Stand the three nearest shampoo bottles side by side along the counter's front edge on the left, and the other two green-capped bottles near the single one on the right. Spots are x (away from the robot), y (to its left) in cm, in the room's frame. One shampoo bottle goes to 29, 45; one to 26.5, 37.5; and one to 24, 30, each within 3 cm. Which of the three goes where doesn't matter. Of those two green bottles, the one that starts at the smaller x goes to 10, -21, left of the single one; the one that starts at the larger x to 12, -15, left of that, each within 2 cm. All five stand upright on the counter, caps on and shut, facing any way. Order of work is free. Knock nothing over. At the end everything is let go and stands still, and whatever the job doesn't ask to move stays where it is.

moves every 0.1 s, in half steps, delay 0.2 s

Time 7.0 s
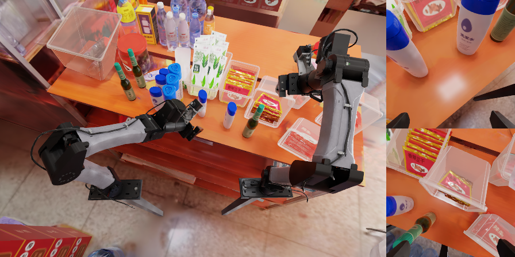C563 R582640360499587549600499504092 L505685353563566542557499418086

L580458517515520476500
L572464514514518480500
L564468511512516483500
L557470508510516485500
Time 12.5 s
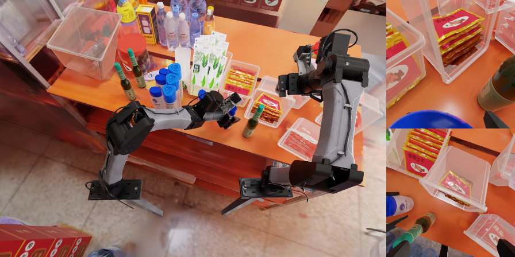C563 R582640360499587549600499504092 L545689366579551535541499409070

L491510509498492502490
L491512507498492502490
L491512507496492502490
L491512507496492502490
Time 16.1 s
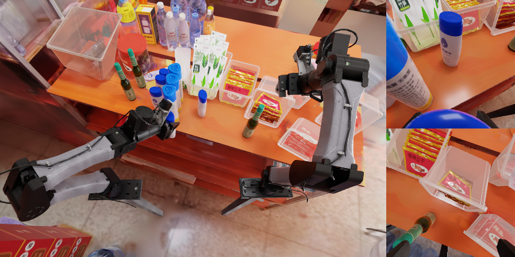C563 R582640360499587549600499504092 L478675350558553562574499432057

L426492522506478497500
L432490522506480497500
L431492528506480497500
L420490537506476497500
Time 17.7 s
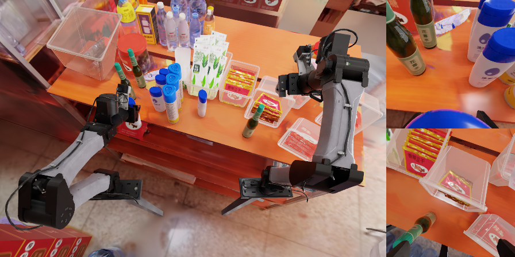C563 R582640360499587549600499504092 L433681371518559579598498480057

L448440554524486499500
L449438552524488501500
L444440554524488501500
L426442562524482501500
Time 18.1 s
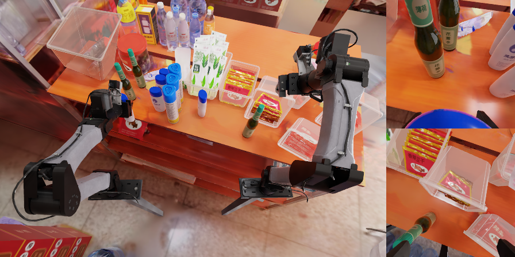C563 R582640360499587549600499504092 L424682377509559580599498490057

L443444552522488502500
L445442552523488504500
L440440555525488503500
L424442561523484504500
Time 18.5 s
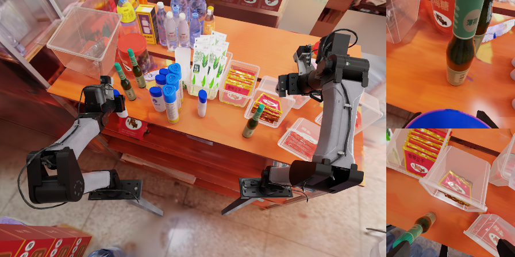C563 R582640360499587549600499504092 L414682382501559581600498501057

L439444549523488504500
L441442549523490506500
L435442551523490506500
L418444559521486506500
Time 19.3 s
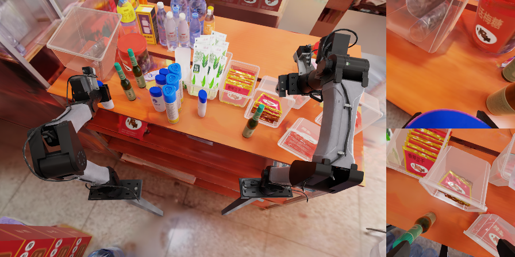C563 R582640360499587549600499504092 L394682393487558580598498518057

L430446544521488508500
L438462541521490508500
L442476541519492508500
L446480538519492508500
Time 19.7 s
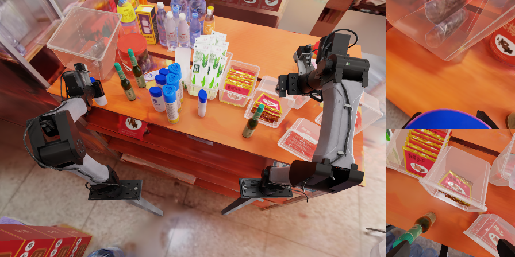C563 R582640360499587549600499504092 L384682398481557580597498525057

L457484529519494508500
L474478523521496510500
L482478522521498510500
L483480514519498508500
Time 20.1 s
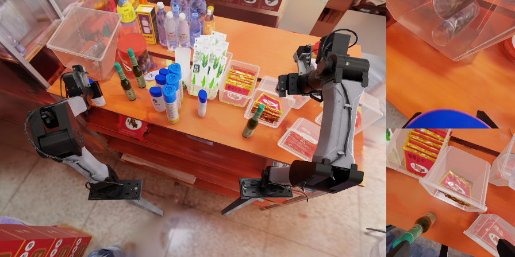C563 R582640360499587549600499504092 L379688401479558579596498528057

L489490507513498507500
L492494503511498505500
L494498501509498505500
L494504497506498503500
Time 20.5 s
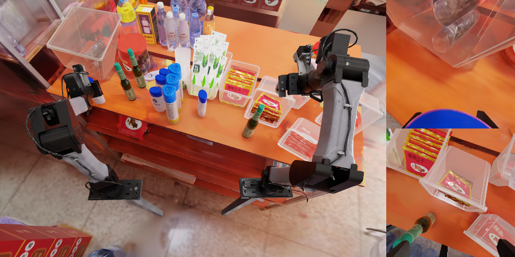C563 R582640360499587549600499504092 L379688404478554581596498527057

L493510495
L495516492502496502500
L497518492
L495518489
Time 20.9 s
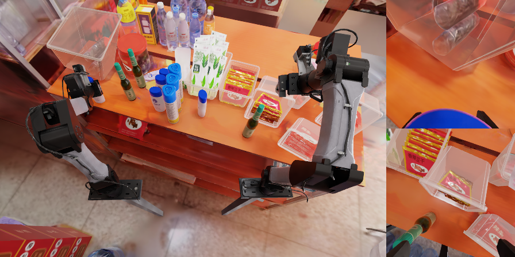C563 R582640360499587549600499504092 L378688405478552583596498527057

L496518486
L496520486
L498520486
L498520486
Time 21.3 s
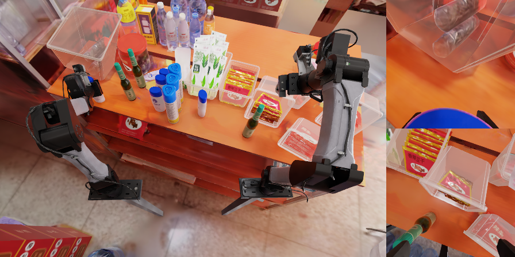C563 R582640360499587549600499504092 L378688405477551583596498527057

L498520486
L498520486
L498520486
L498520486
L498520486492498499500
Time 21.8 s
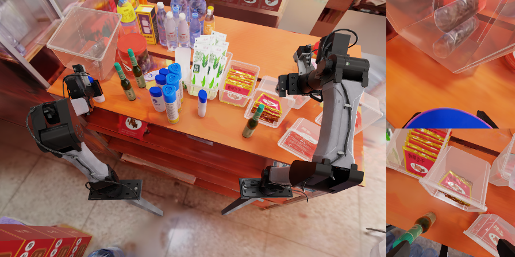C563 R582640360499587549600499504092 L378688405477549584596498527057

L498520486492498499500
L498520486492498499500
L498520486492498499500
L499520494492498499500
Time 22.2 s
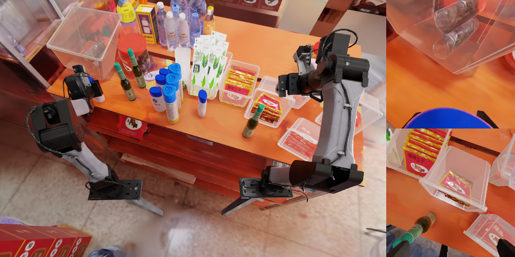C563 R582640360499587549600499504092 L378688405477549584596498527057

L500520500492498499500
L500520500492498499516
L500520498492498499516
L500514498492500499510
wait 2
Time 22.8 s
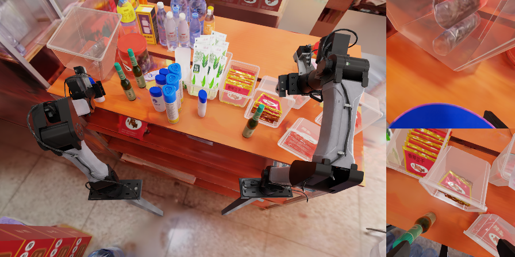C563 R582640360499587549600499504092 L378691405477550583596498528072

hold
L507486473
L514472448
L515468450
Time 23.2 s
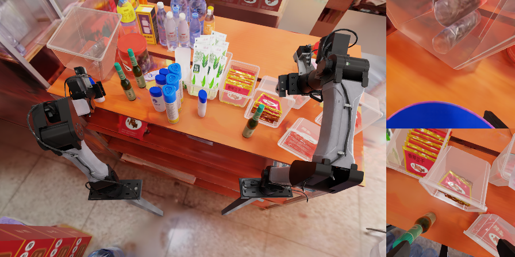C563 R582640360499587549600499504092 L379692403477553582596498528072

L524450443
L530444442502500502500
L533454438
L561442447494502499495
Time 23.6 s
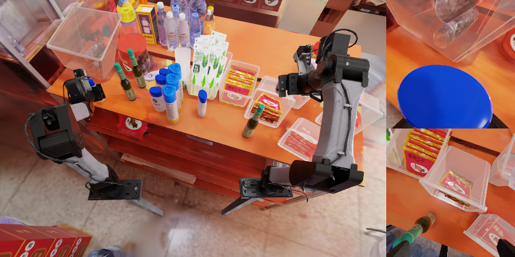C563 R582640360499587549600499504092 L381688396477553582596498528072

L584438457488504497495
L607436462481512496490
L609430468479518496491
L589430472481518496495
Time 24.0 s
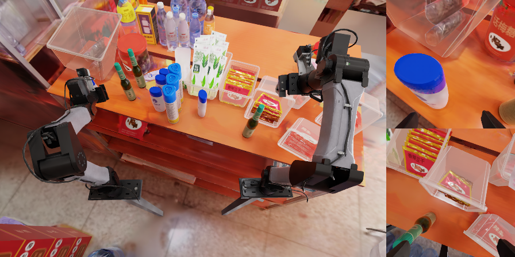C563 R582640360499587549600499504092 L395679390482556581598499522064

L573442472484516498500
L557458470486512498500
L547466471488510497500
L528468477494504499500
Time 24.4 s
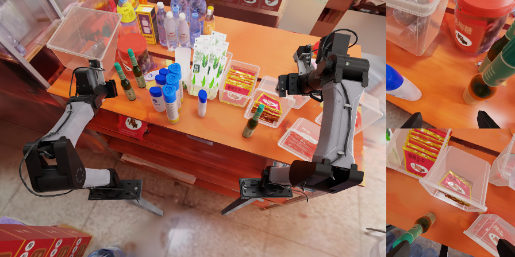C563 R582640360499587549600499504092 L410670389493563577600499509059

L523464487498502498500
L521462494502502500500
L524458499504504500500
L520460500
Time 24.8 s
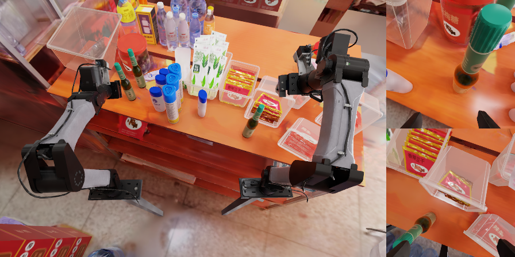C563 R582640360499587549600499504092 L414670387496566575600499506059

L516464500504502500500
L514466502
L514468502502502500500
L517468504
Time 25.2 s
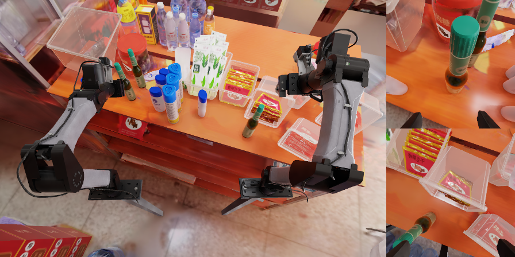C563 R582640360499587549600499504092 L418668387498566575600499503059

L510474503
L506482501
L500488500
L498486500
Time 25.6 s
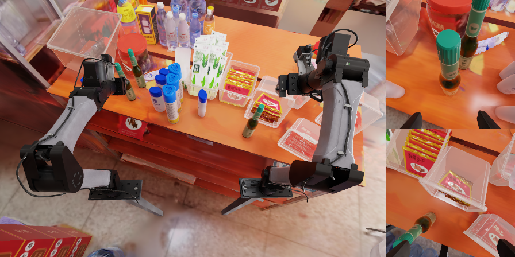C563 R582640360499587549600499504092 L420665388499566575600499501059

L500486500
L500484500
L500484502
L500484502
L500484502
L500484502
L500484502
L500486502
L498490500
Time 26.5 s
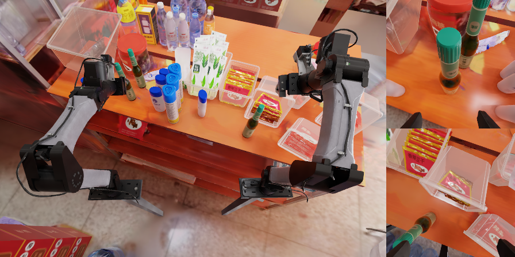C563 R582640360499587549600499504092 L420665388499566575600499502059

L498494498
hold
L498496500
L500496500
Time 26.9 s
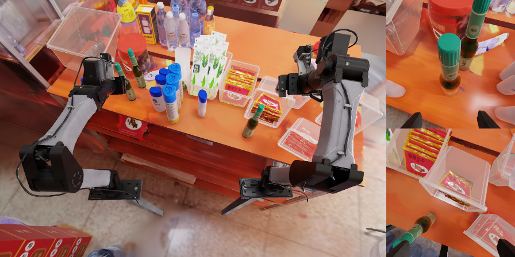C563 R582640360499587549600499504092 L420664388499566575600499503059

L498494500
L498496500
L500496500
L500496500
L500496500
L500496500
L498504522
L499512544
L497520567
L496522577
L495514579508500499500
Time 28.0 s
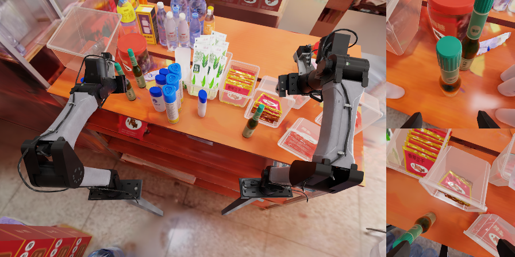C563 R582640360499587549600499504092 L420667392498569573600500503059

L495506579510502499500
L495500567512502499500
L496498557512502499500
L494494537510500499500
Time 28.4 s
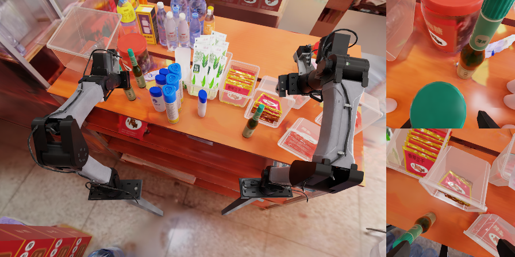C563 R582640360499587549600499504092 L420672402498570572600500503059

L493490527510500499500
L494488519510502499500
L494490517508502499500
L494492515508502499495
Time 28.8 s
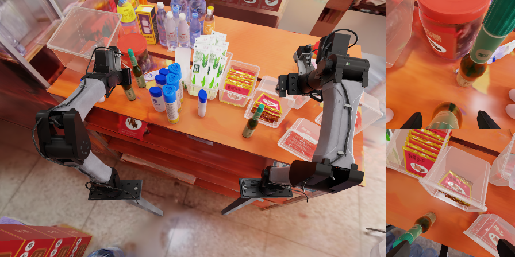C563 R582640360499587549600499504092 L421673405498569573600500503059

L493492513506500499495
L493492513506500499490
L493492513506500499490
L493494513506502499490
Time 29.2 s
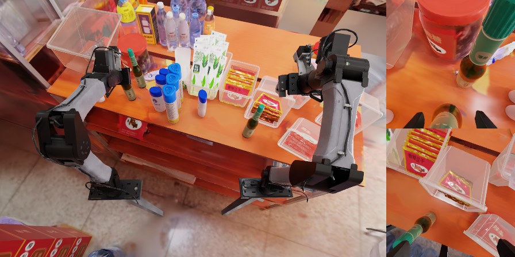C563 R582640360499587549600499504092 L421672406498568573600500503051

L495494513506502499490
L495496511506502499490
L495496511506500499490
L495496509504500500490
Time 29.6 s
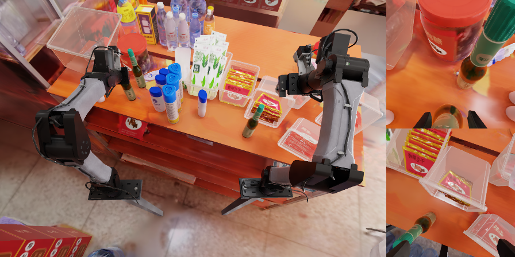C563 R582640360499587549600499504092 L420672406498568574600499503036

L495498509504500500490
L495498509504502500490
L495498509504502500490
L495498509504502500495
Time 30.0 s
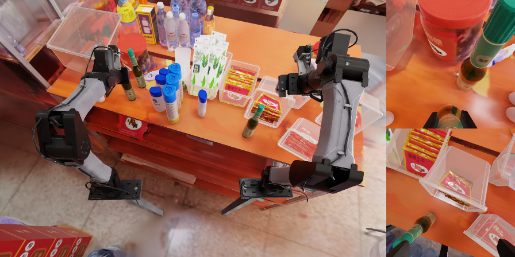C563 R582640360499587549600499504092 L420672406498567574600499503024

L495498509504500500495
L495470507504500500495
L495440507504500500505
L509416487
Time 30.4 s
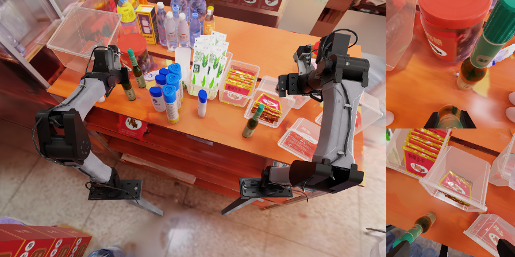C563 R582640360499587549600499504092 L420672406498568574600499503024

L521392470508502499500
L537398450514508498500
L549398432518512498500
L553402430522514498500
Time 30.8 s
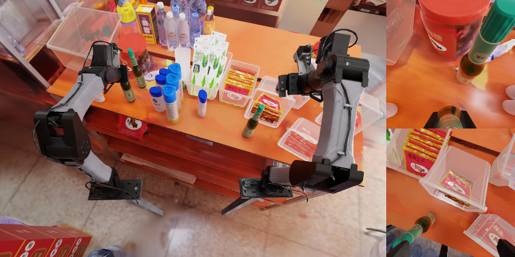C563 R582640360499587549600499504092 L422668402499573568600500502024

L552426428520518498500
L552458428514522498500
L554474426510526499500
L542474447512522499500
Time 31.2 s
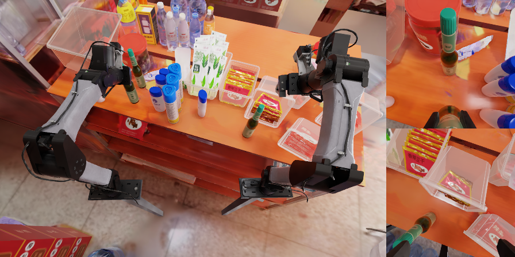C563 R582640360499587549600499504092 L431659391505570572600499493024

L547466449514524498500
L555460448518528496500
L567462436518534496500
L555464450517530494500
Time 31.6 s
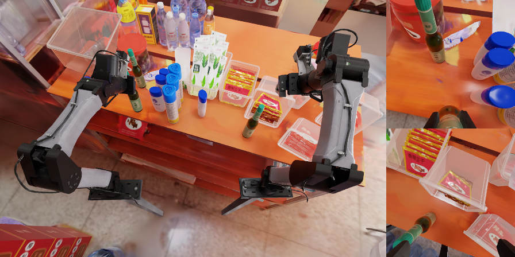C563 R582640360499587549600499504092 L438660381512571569599500483024

L557466449515530494500
L561468449515530494500
L574470438515534494500
L557470451515528494500
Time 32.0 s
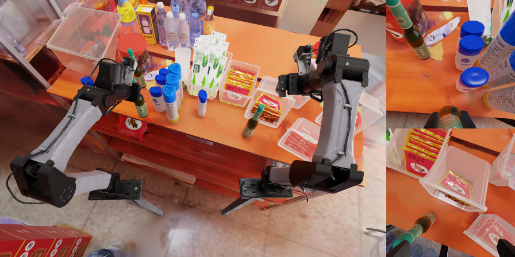C563 R582640360499587549600499504092 L445659374520571568596499472024

L555470454515526494500
L559470455513528493500
L572472444513532493500
L554472458513524493500
